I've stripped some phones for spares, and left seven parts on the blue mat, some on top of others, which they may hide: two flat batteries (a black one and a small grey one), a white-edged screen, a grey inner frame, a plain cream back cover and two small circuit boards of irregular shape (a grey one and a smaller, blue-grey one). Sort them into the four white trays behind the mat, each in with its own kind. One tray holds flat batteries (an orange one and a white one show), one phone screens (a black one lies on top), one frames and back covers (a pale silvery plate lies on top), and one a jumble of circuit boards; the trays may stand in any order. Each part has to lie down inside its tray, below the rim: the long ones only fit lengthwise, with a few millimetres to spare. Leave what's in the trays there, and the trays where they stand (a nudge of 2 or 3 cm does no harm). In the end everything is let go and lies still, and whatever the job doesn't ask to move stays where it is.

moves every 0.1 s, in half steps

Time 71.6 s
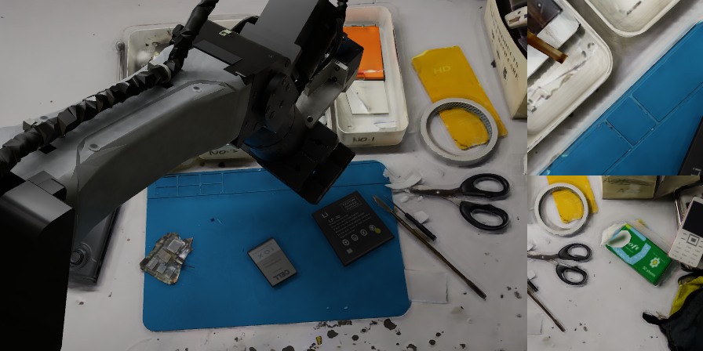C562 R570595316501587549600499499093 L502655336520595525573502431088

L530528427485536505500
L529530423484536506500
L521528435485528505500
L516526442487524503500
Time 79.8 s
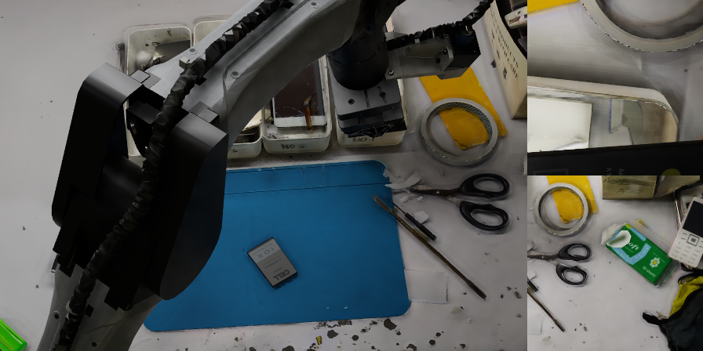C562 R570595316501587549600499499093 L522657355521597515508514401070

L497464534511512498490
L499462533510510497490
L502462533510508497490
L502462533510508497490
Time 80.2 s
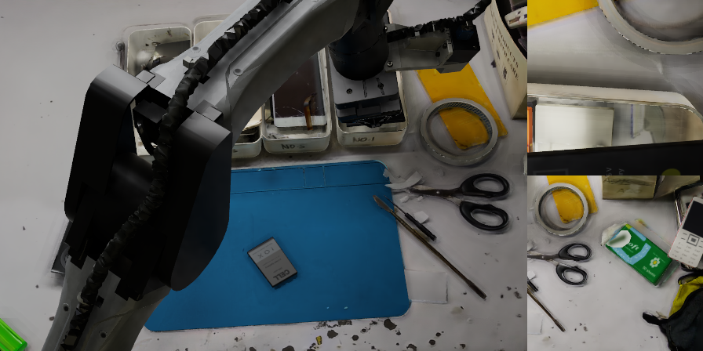C562 R570595316501587549600499499093 L522657358521596516504516401070

L499464530509508495490
L497464524507506496490
L497464518507504496490
L497462515506502495490
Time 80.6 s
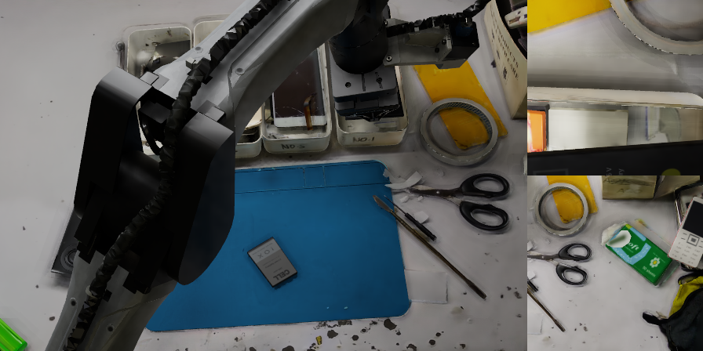C562 R570595316501587549600499499093 L522658360521597516501516401070

L498462513506500495490
L499462514508500493490
L500462516508500493490
L500464513508500493490
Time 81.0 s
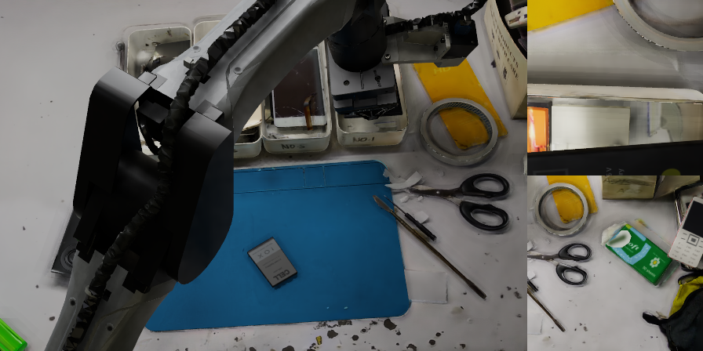C562 R570595316501587549600499499093 L522657361521596517501517401070

L502468511506500495490
L503478503
L503480500
L503490497
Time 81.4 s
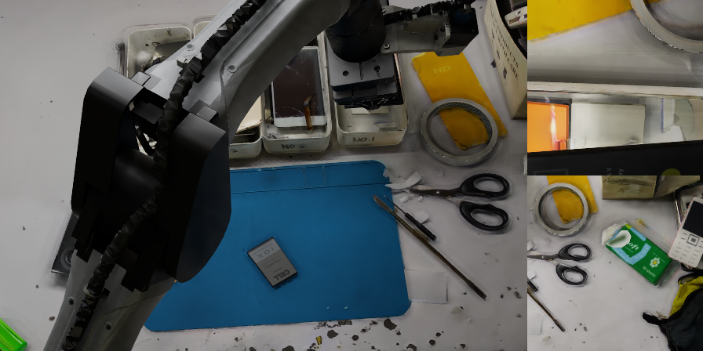C562 R570595316501587549600499499093 L522654362522596518501519402070

L502492496
L500492497
L500492497
L500492497
L500492497
L500496497
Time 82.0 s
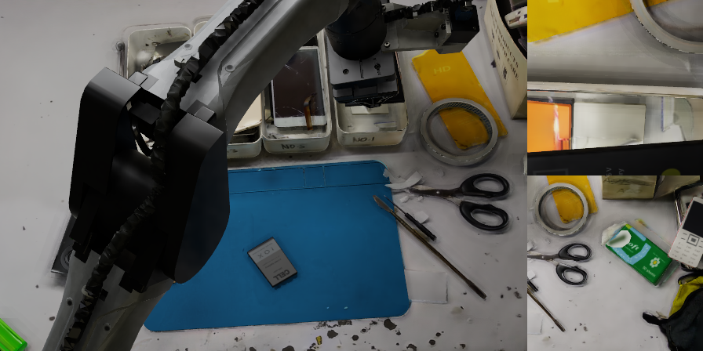C562 R570595316501587549600499499093 L522653362523595519502519402070

hold
L502504499
L500504500
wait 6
L501510504
L501516507
L502522511
L502528514
L502532517
L501538520
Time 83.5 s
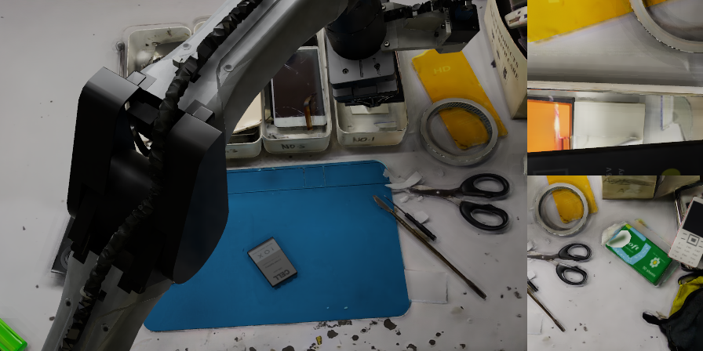C562 R570595316501587549600499499093 L522653362523595519501519402070

L501542523
L501544523
L500538521
L499530517
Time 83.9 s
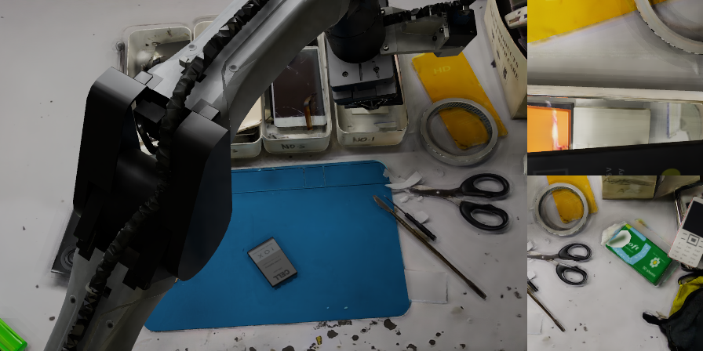C562 R570595316501587549600499499093 L522656363523596519501519402070

L500526516
L499524514
L500524513
L499524514
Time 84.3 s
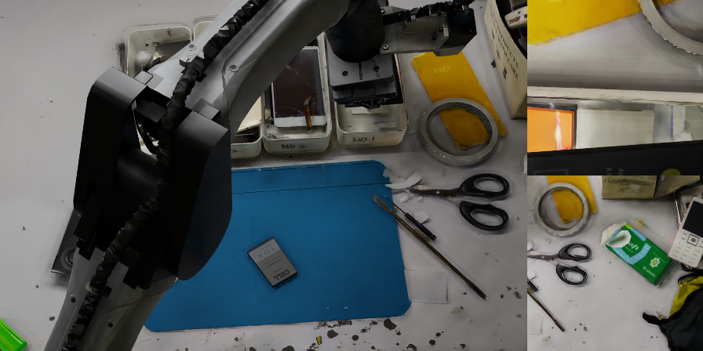C562 R570595316501587549600499499093 L522656364523595519501519402070

L499522511
L498516507
L500506503
hold
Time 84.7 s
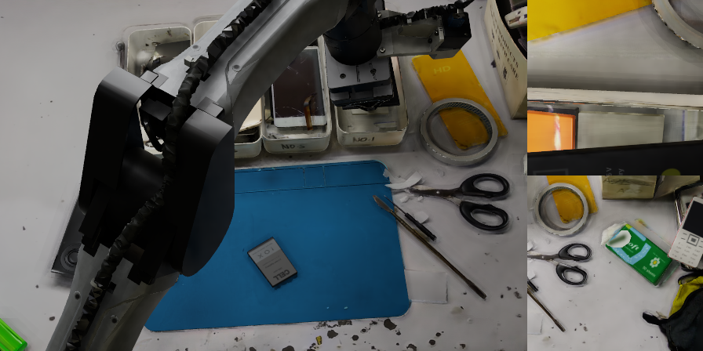C562 R570595316501587549600499499093 L522659365523596519502519402070

hold
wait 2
L500508497
L500518497
L500530497
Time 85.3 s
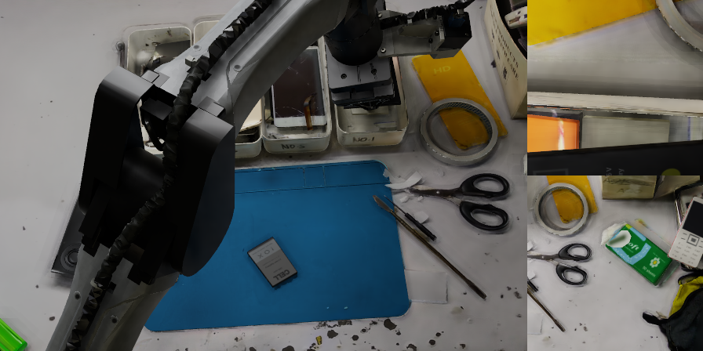C562 R570595316501587549600499499093 L522661365523595519502519402070

L498536494
L497530497
L499522498
L500508500
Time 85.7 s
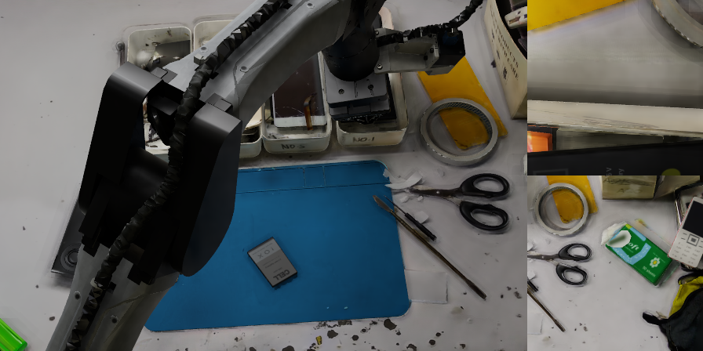C562 R570595316501587549600499499093 L522666365522596518501518402070

L500506500
L499506498
L497512497
L498510494
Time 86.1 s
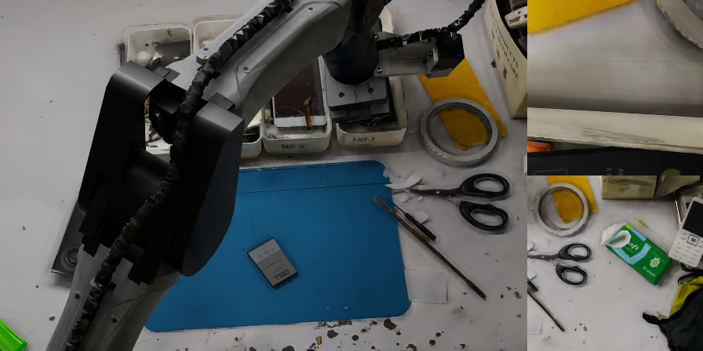C562 R570595316501587549600499499093 L522668365523595519501519402070

L496506495
L496508495
L496506493
L498502494
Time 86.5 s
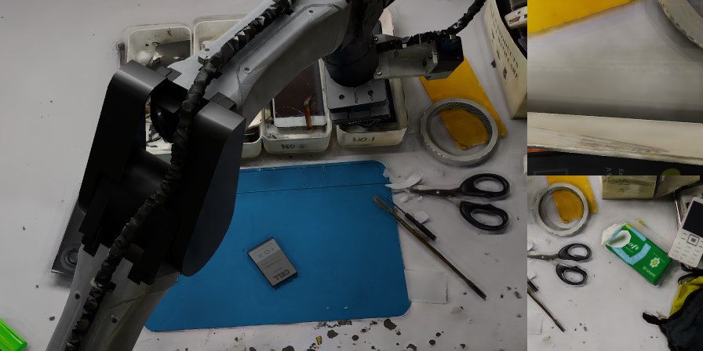C562 R570595316501587549600499499093 L522669365523595519502519402070

L496500493498500501514
L496498493498500501510
L496498493498500501507
L495500491
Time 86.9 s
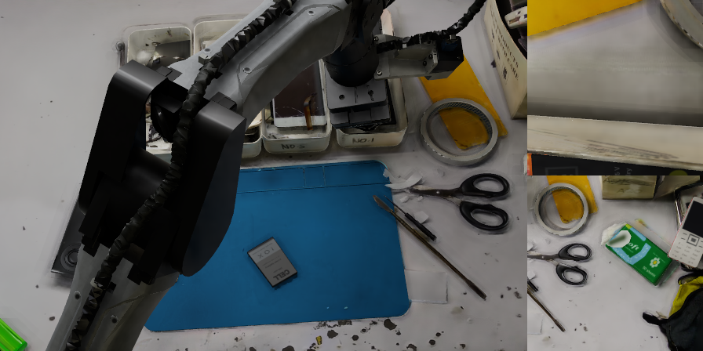C562 R570595316501587549600499499093 L522669366523595520502520402080

L495500491
L495498491
L495498491
L496498493
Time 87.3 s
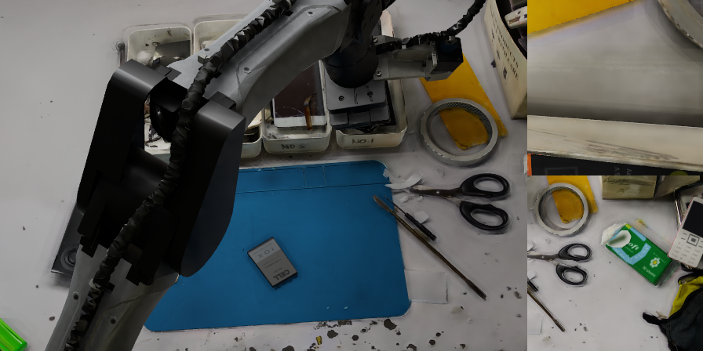C562 R570595316501587549600499499093 L522669365523595520502520402080

L495498494
L496498495
L496498495
L497498497
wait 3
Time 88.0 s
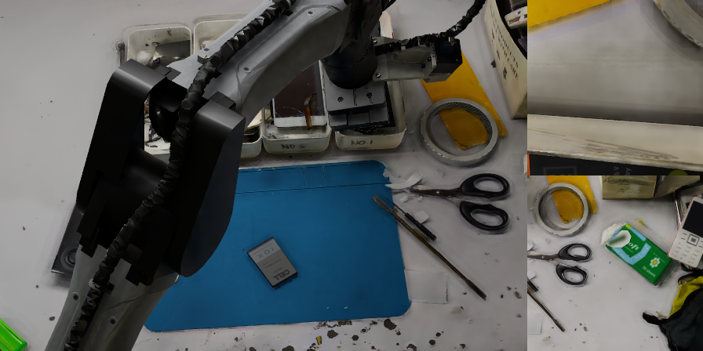C562 R570595316501587549600499499093 L522670365523595519501519402080

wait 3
L501484502
L501472502501498502500
L500438503503494503500
L501404507504490505500
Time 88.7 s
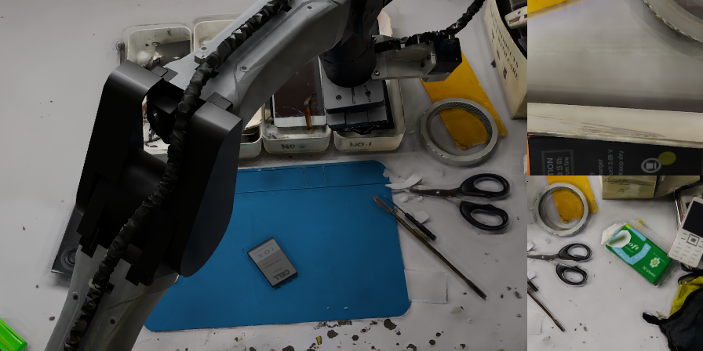C562 R570595316501587549600499499093 L521665364521596517502517401080

L475404516507486508500
L444432514503482513500
L428488502493482519500
L410500506491480521460
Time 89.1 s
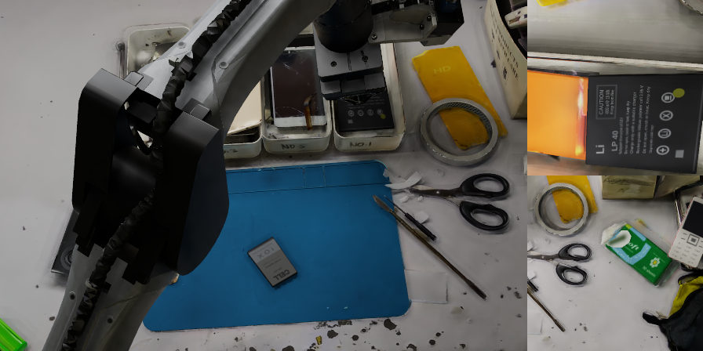C562 R570595316501587549600499499093 L516654364517597519506518402070

L403492520497478518460
L407488524500480516460
L430484520502484511460
L443486517503488510469
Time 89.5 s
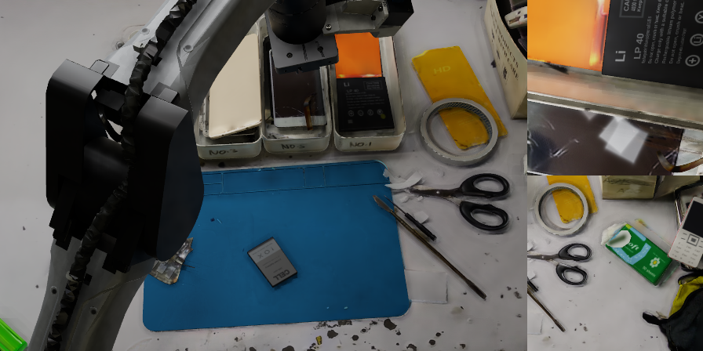C562 R570595316501587549600499499093 L503653366508598516513515402003

L454488513503490510494
L456488514504490507500
L458488515504490507500
L461490515505492506500
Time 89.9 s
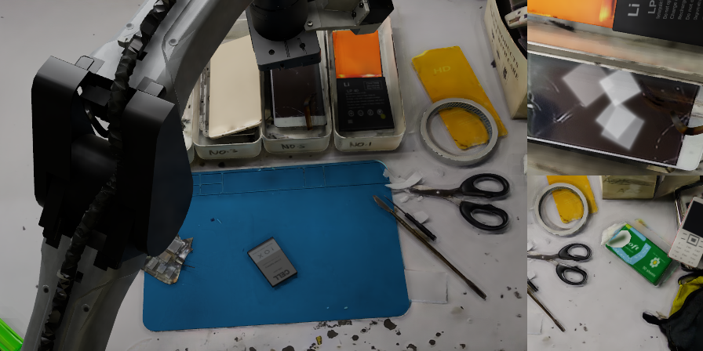C562 R570595316501587549600499499093 L498653367505599515516514402000

L466490516505492506500
L472490513505494506500
L475488516507494505500
L475488516507494505500
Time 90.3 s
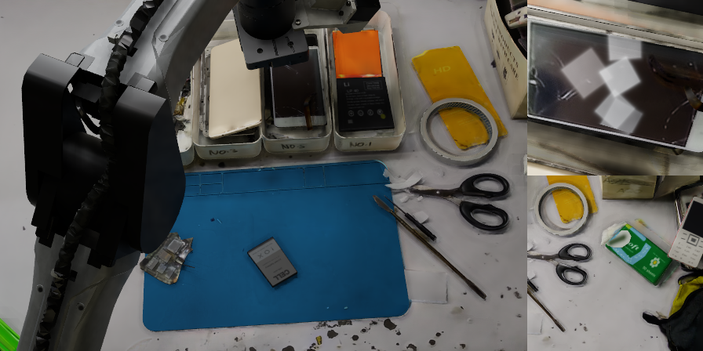C562 R570595316501587549600499499093 L494653367502599515518514403000

L475488516507494505500
L479488515507496505500
L485490513505496503500
L489490512507498502500
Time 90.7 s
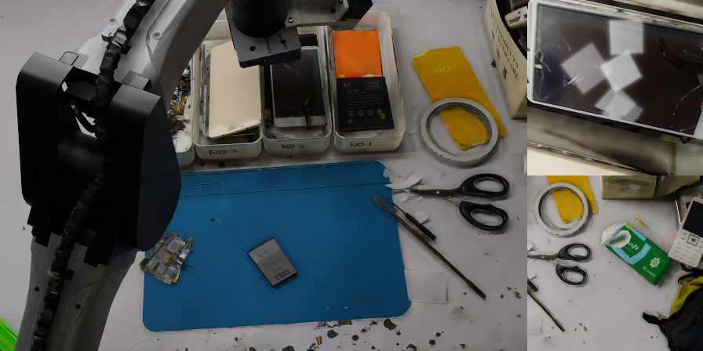C562 R570595316501587549600499499093 L492653368501599515519514403000

L492490512507498502500
L492490512507498502500
L492488515507498502500
L493490514507498502500
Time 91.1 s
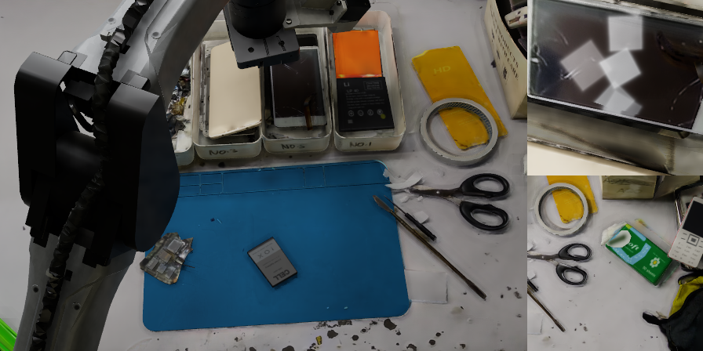C562 R570595316501587549600499499093 L492653367500599515519514403000

L496490514506498500500
L499490511
L502492509
hold
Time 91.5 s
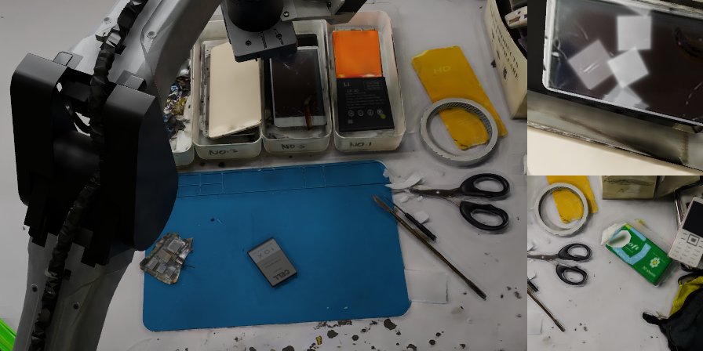C562 R570595316501587549600499499093 L491651369500599517520517403000

L502504499
L503504500
L502504499
L502504499
L502504499
hold
L502504499
hold
L502504499
L497518500
L493530501496500501500
L487544500493500504500
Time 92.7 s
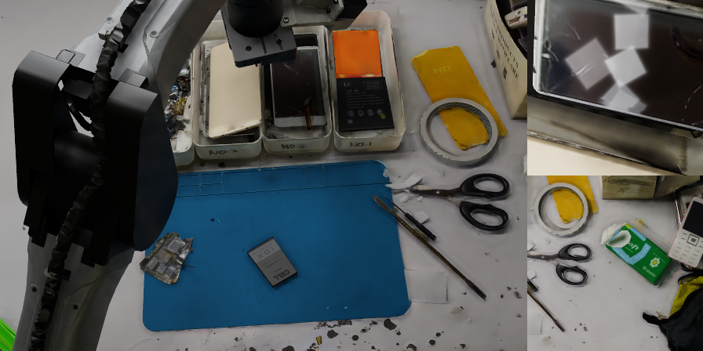C562 R570595316501587549600499499093 L491653369499599516520516403000

L485542505493500504500
L485552505490500503500
L487558500488502505500
L492560499488502505500
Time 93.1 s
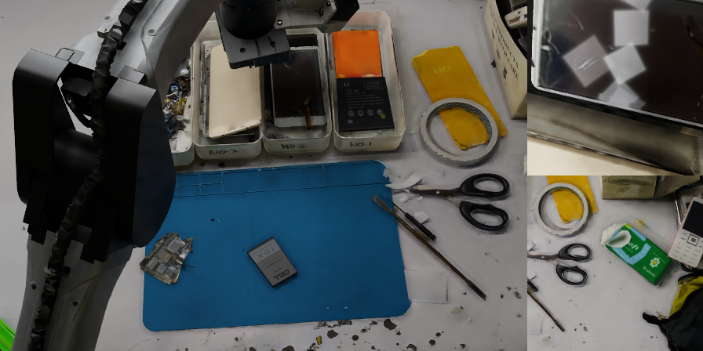C562 R570595316501587549600499499093 L489656369499599515520515403000

L494554500491502502500
L497542500494502502500
L493542498494500502500
L492540497491500502500
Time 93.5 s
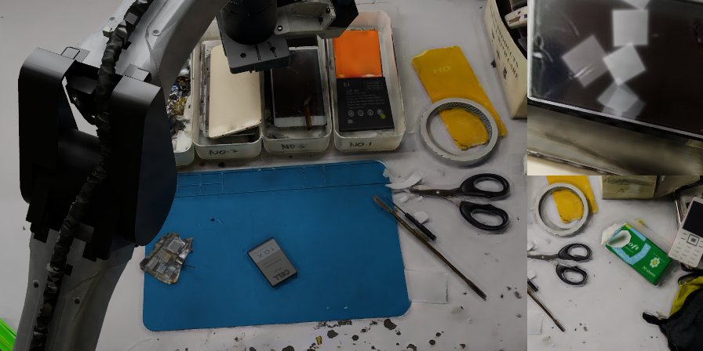C562 R570595316501587549600499499093 L489659370498599514520514403000

L488538495491500502500
L485534495493500501500
L482536494493502501500
L484532493493502501500
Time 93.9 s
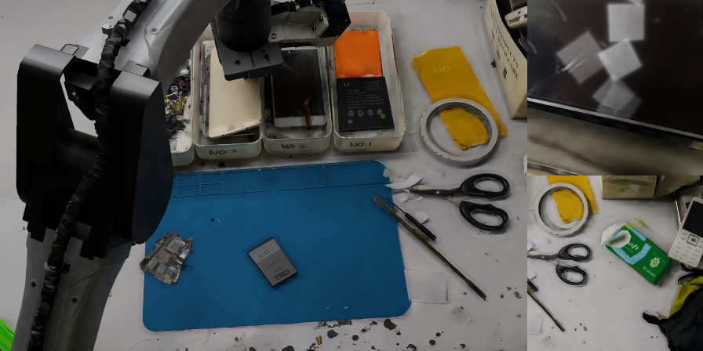C562 R570595316501587549600499499093 L487662369497599512520513403000

L490518498
L496510498
L500508494
L500508494
L500508494
L500508494
L500508494
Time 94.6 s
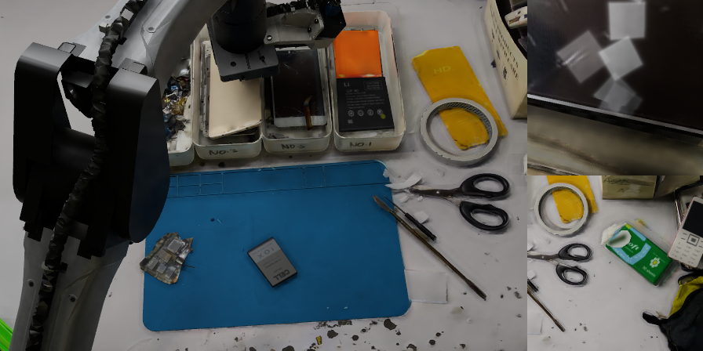C562 R570595316501587549600499499093 L486663370497599513519513403000

L500508494
L500508494
L500508494
L500508494
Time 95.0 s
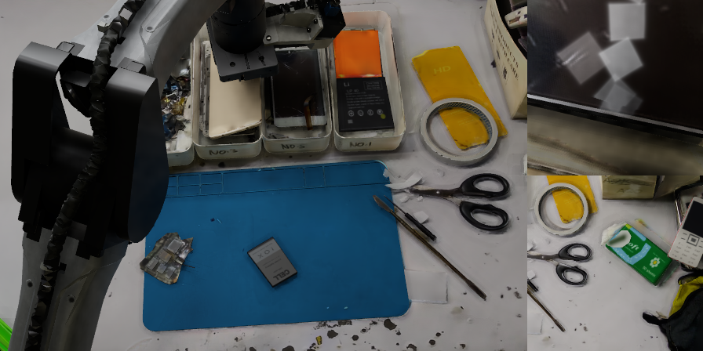C562 R570595316501587549600499499093 L486663370498599513519513403000

L500506494
L500506494
L500506494
L502506496
L502506496
L500506497
L502506499
L502506499
L502506499
L502504499
L502504499
L502504499
L502504499
L502504499
L502508499
L502512499
L497512497
L493514498
L490516498
L487516498
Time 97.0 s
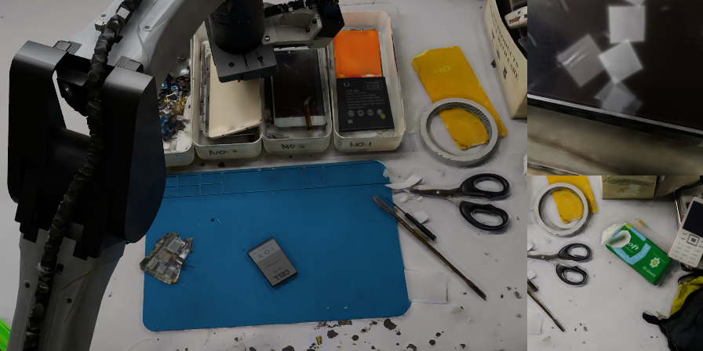C562 R570595316501587549600499499093 L486663370499599513519513403000

L489516499
L490516498
L490516498
L490514498
L492514497
L492514497
L490514498
L490514498
L490514498
L490514498
L490514498
L490514498
L490514498
L487514498
L483512499
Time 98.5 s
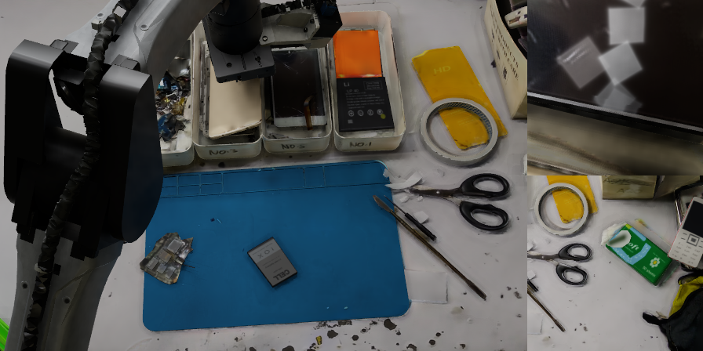C562 R570595316501587549600499499093 L485663370500599513519513403000

L479512497
L477512498
L477512498
L479512497
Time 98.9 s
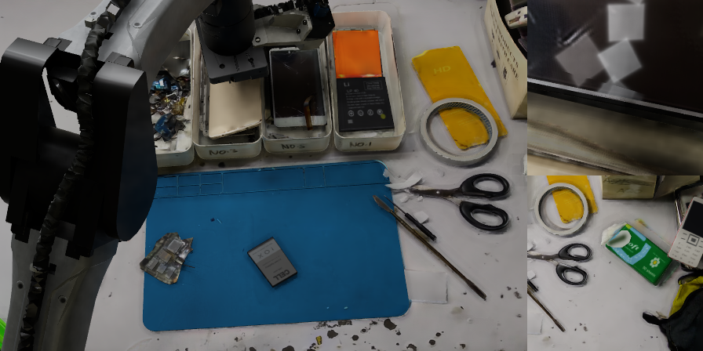C562 R570595316501587549600499499093 L483664370500599512520512403000

L485510497
L487508498
L490508498
L490506498
L490506498
L490506498
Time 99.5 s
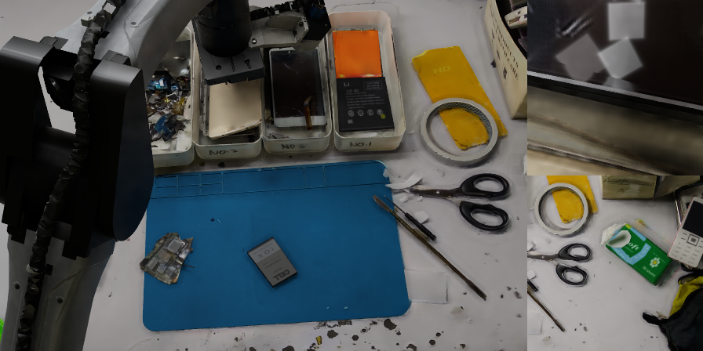C562 R570595316501587549600499499093 L482664370500599512519512403000

L493506498
L493506498
L493506498
L493506498
L493506498
L493506498
L493506498
L495498497
L496492498
L503478497
L507462496
L526460496500508494500
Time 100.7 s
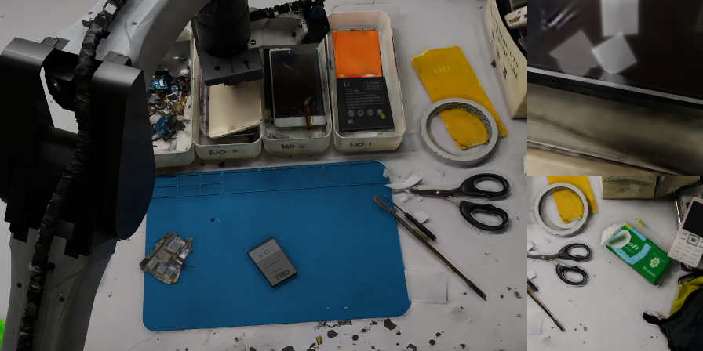C562 R570595316501587549600499499093 L482664369499600509519509402000

L543458500504514486500
L541462502507514486500
L546462505507516484500
L548464507508518482500
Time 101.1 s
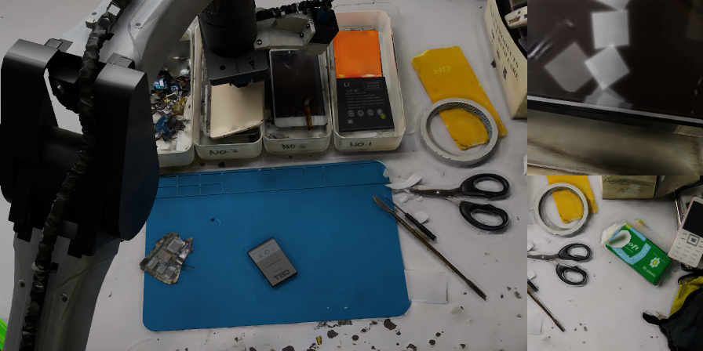C562 R570595316501587549600499499093 L485663368504600507514506401000

L553464507509518479500
L549466508508516482500
L548472507508514482500
L543478508508512485500
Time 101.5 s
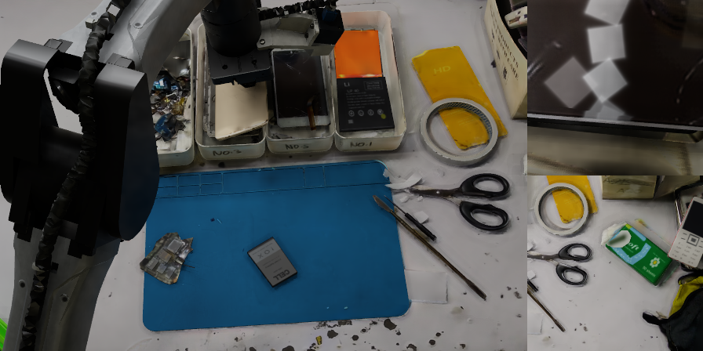C562 R570595316501587549600499499093 L487663367508599506510505401000

L542484506508510485500
L539490506508508488500
L536498506508508488500
L536500506508506488500
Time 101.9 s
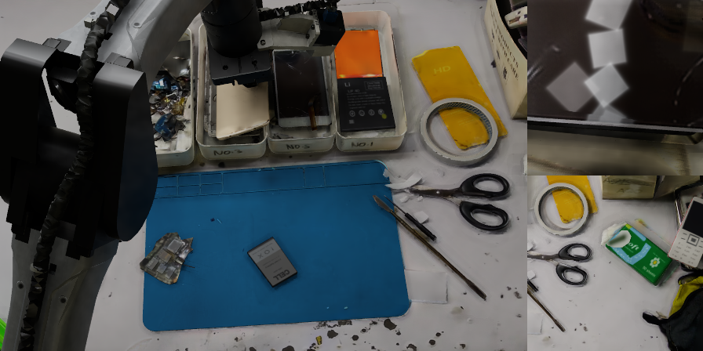C562 R570595316501587549600499499093 L488663367510599507509506401000

L536500506507506489500
L535500507507506489500
L535500507505506490500
L535500507505506490500
L535498507505506490500
L536500506505506490500
L535500507505506490500
L535500507505506490500
L535500507505506490500
L535500507505506490500
L536498506505506490500
L536500506505506490500
L535500507505506490500
L521488503505506490500
L506476500505506490500
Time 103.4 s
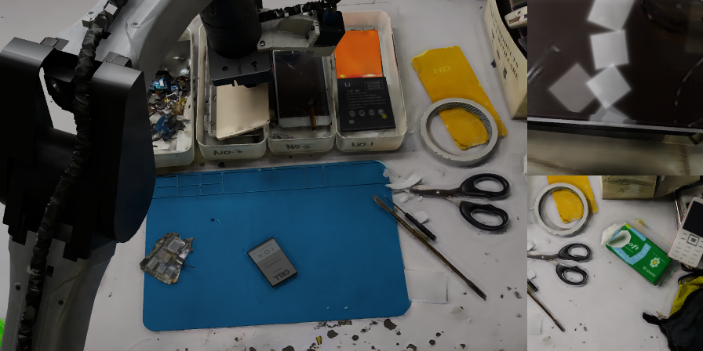C562 R570595316501587549600499499093 L488663367511599508508507401000

L510460499505506490500
L514442501505504490500
L522432505505504493500
L526426509508502493500
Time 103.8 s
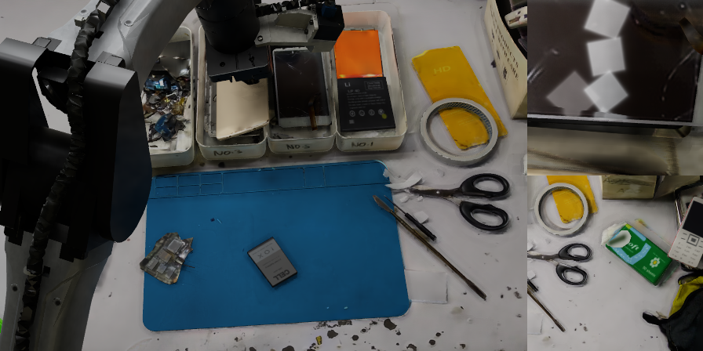C562 R570595316501587549600499499093 L489659367514599507507506400000

L529440512507502496500
L527464503
L520480502
L511482501
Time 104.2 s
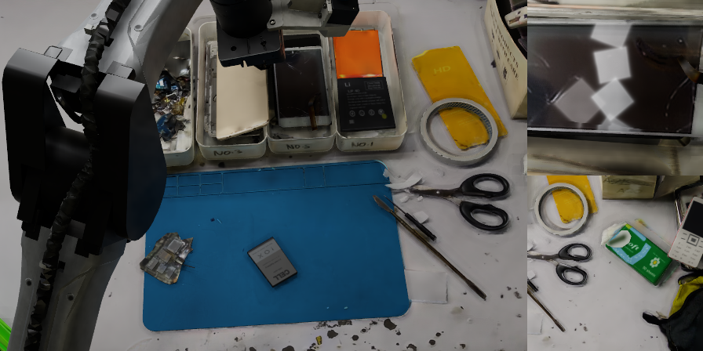C562 R570595316501587549600499499093 L492656368515599507505506400000

L507478502
L507472508507498499500
L506470510509498498500
L508470512509498498500
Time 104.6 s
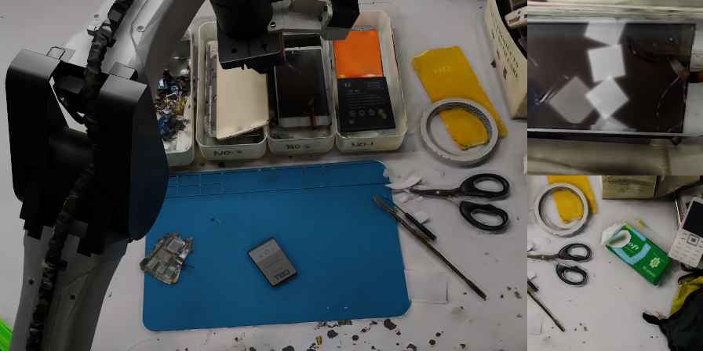C562 R570595316501587549600499499093 L492656367515599506505505400000

L506474510509498498500
L505480509507498499500
L501492502
L500492503
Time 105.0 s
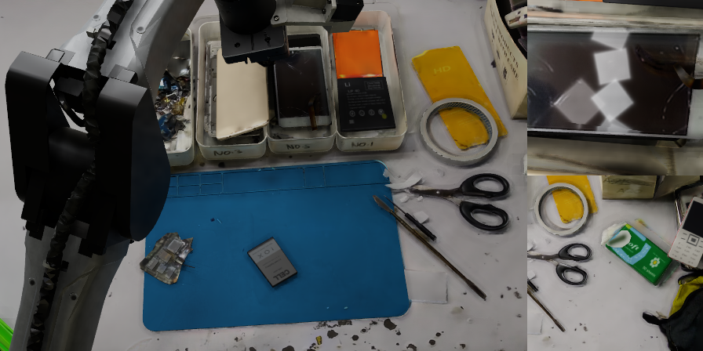C562 R570595316501587549600499499093 L493654368515598508506507400000

L498492504
L496492501
L496492501
L496492501
L497492503
L497490503
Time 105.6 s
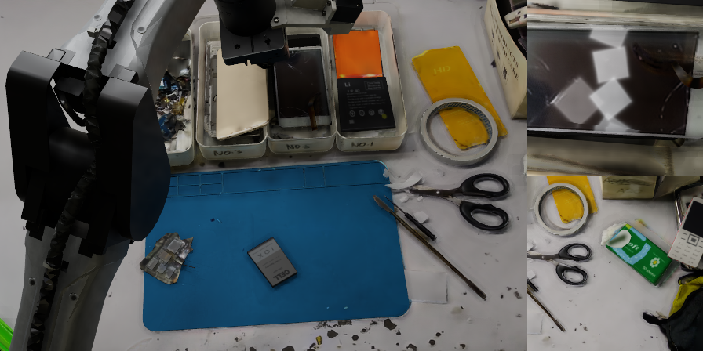C562 R570595316501587549600499499093 L493654368515599508506507400000

L500490503
L500492503
L500496503
hold
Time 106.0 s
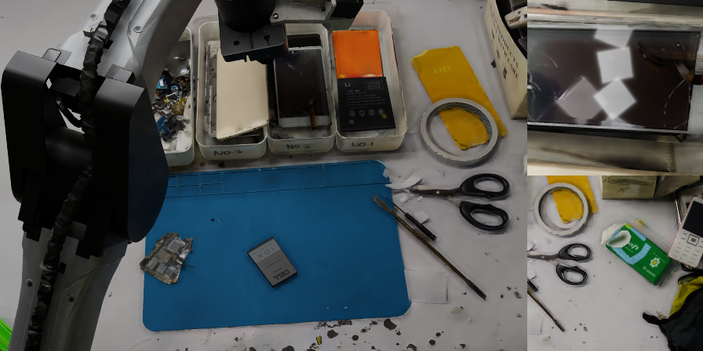C562 R570595316501587549600499499093 L493653368515598509506508401000

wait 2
L508508501
L516514500
L516528500
L513538500
L507540499
L503528503
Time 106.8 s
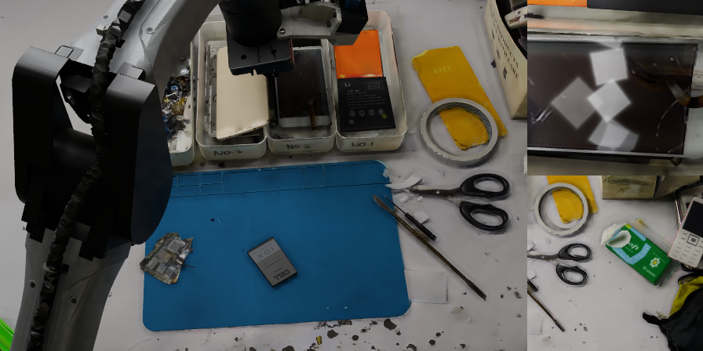C562 R570595316501587549600499499093 L494658367514599507506507400000

L504516507
L502516506
L502510506
L502508506
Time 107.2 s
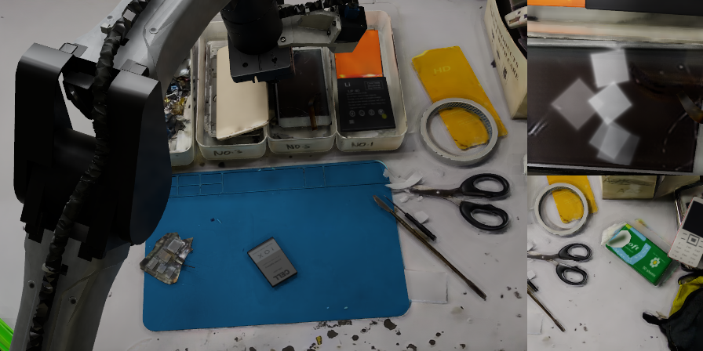C562 R570595316501587549600499499093 L494662367514599508506507400000

L504510505
L501508502
L501504502
L501502502
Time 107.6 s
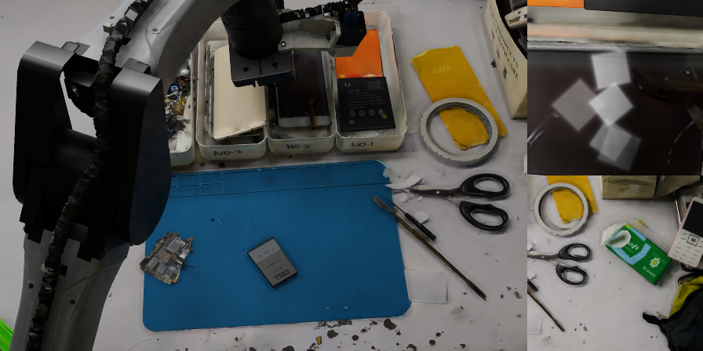C562 R570595316501587549600499499093 L494664367514599508506507400000

hold
hold
hold
hold
